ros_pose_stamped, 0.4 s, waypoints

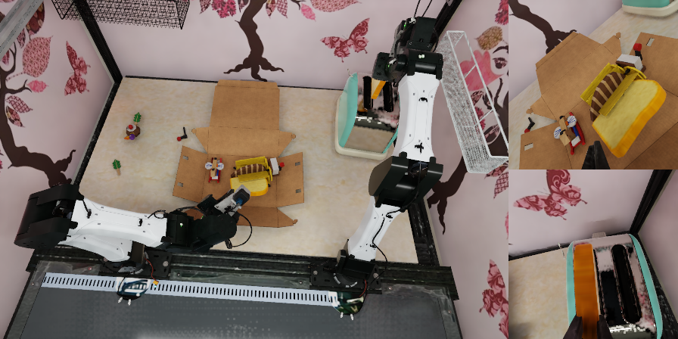R 505 -382 328, 73 -11 -68, -15 -99 1, 11. L 177 40 149, 90 -29 -33, -44 -73 -53, 0. Camera -184 -35 915, 50 1 -87, 6 -100 2
right_pose: {position: {x: 0.5055, y: -0.3822, z: 0.3280}, orientation: {x: 0.913, y: -0.068, z: 0.400, w: 0.033}}
right_gripper: {position: 0.0115}
left_pose: {position: {x: 0.1770, y: 0.0402, z: 0.1485}, orientation: {x: -0.734, y: 0.358, z: -0.571, w: 0.080}}
left_gripper: {position: 0.0000}

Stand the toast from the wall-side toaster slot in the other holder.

right_pose: {position: {x: 0.4656, y: -0.3069, z: 0.3292}, orientation: {x: 0.929, y: -0.165, z: 0.297, w: -0.145}}
right_gripper: {position: 0.0068}
left_pose: {position: {x: 0.1770, y: 0.0403, z: 0.1483}, orientation: {x: -0.734, y: 0.359, z: -0.571, w: 0.080}}
